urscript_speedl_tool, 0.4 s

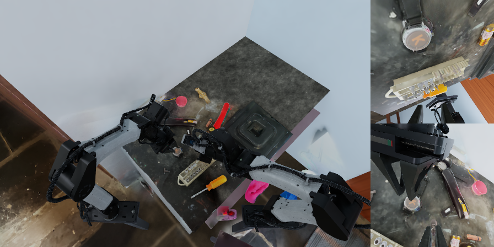R 15 778 346, -66 55 52, 35 -38 86, 5. L -59 829 346, 55 83 -8, 68 -39 62, 20. Camera 936, -2 87 49, 100 2 0

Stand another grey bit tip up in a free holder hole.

speedl(in_tool([-0.125, -0.014, 0.060, 0.81, -0.29, 0.10]), a=5) # right
rq_move(255) # right
speedl(in_tool([-0.017, -0.083, 0.039, 0.39, 0.69, 0.75]), a=5) # left
rq_move(200) # left
